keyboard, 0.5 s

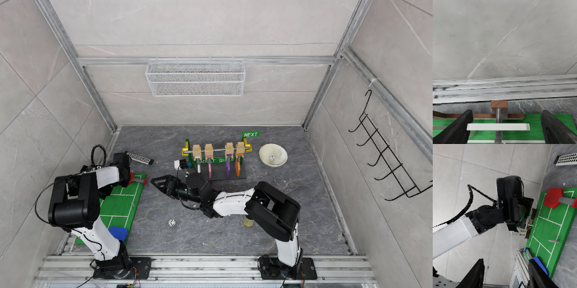R -226 690 380, -95 6 30, 14 96 23, 51. L -537 810 433, -87 49 3, 6 3 100, 77. Camera 890, 0 77 64, 100 0 0

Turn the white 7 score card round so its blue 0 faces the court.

R> x1 L> f1 x1
